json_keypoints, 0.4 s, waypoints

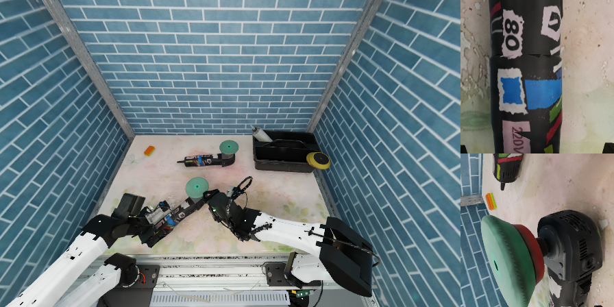R 246 20 139, 63 55 -54, -40 -36 -84, 64. L 160 222 78, 27 -31 -91, -73 -68 1, 91. Camera -55 -56 798, 64 -2 -77, -1 -100 1
{"right": {"points": [169.9, -46.9, 203.4, 262.9, 34.7, 174.2, 229.1, 4.7, 103.4]}, "left": {"points": [127.2, 258.8, 187.5, 119.3, 184.7, 78.4, 200.5, 259.7, 77.6]}}

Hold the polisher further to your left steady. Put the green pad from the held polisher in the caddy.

{"right": {"points": [185.0, -30.3, 204.8, 277.8, 52.4, 179.5, 246.8, 24.6, 108.5]}, "left": {"points": [141.8, 249.5, 162.4, 140.2, 175.2, 54.4, 217.4, 247.6, 55.2]}}
